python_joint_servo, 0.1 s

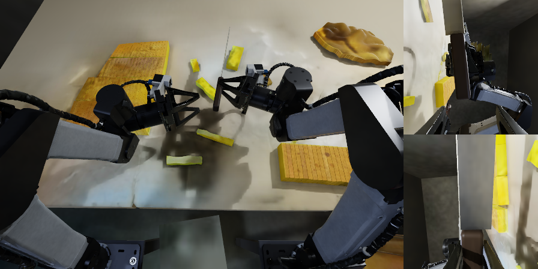R joints 6 117 48 64 -59 90, 426 -59 138, 42 91 -4, -7 -1 -100, 24. L joints -13 109 37 72 60 -89, 350 15 157, 28 -96 0, -2 0 100, 59. Camera 64 -7 557, 45 1 -89, 0 -100 -1
right.servo_j([0.107, 2.034, 0.839, 1.122, -1.033, 1.569])
right.gripper.move(0.024)
left.servo_j([-0.232, 1.898, 0.647, 1.252, 1.054, -1.554])
left.gripper.move(0.059)

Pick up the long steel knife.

right.servo_j([0.114, 2.023, 0.853, 1.177, -1.019, 1.570])
right.gripper.move(0.000)
left.servo_j([-0.284, 1.938, 0.699, 1.249, 0.967, -1.571])
